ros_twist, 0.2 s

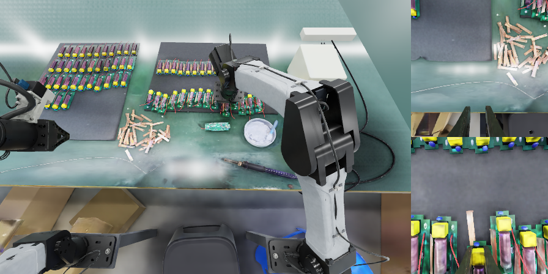R 508 -113 25, 41 -5 -91, -9 -100 1, 15. L 265 330 175, 41 0 -91, 0 -100 0, 19. Camera 81 -45 566, 43 2 -90, 2 -100 -1

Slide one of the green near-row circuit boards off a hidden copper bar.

right_twist: {linear: {x: -0.004, y: 0.003, z: 0.010}, angular: {x: 0.02, y: -0.01, z: 0.00}}
right_gripper: {position: 0.010}
left_twist: {linear: {x: 0.000, y: 0.000, z: 0.000}, angular: {x: 0.00, y: 0.00, z: 0.00}}
left_gripper: {position: 0.020}
